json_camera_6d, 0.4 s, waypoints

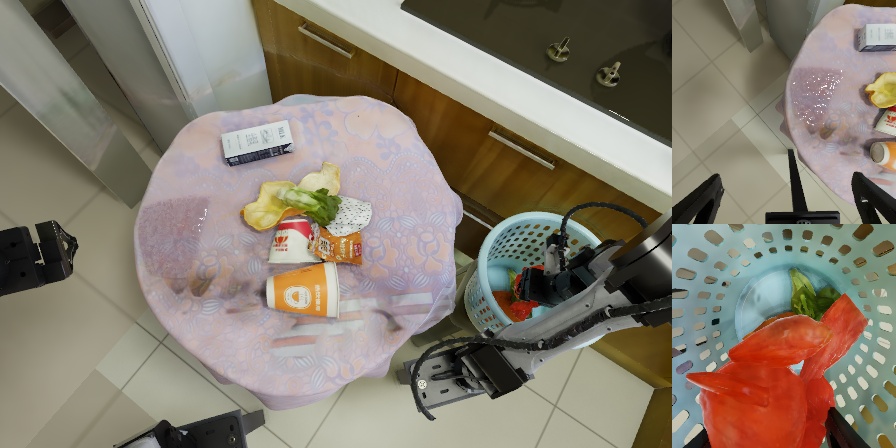R 421 149 935, -4 26 97, 97 25 -3, 61. L -367 36 525, -11 -10 99, 97 -24 8, 93. Camera 806, 0 -34 -94
{"right": {"position": [0.421, 0.149, 0.935], "rotation": [0.247, -0.934, 0.260, 0.968, 0.248, -0.027], "gripper": 0.061}, "left": {"position": [-0.367, 0.036, 0.525], "rotation": [-0.229, -0.965, -0.127, 0.967, -0.240, 0.082], "gripper": 0.093}}

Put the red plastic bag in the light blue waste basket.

{"right": {"position": [0.413, 0.179, 1.018], "rotation": [0.247, -0.938, 0.245, 0.967, 0.253, -0.005], "gripper": 0.050}, "left": {"position": [-0.367, 0.036, 0.525], "rotation": [-0.229, -0.965, -0.126, 0.967, -0.240, 0.082], "gripper": 0.093}}
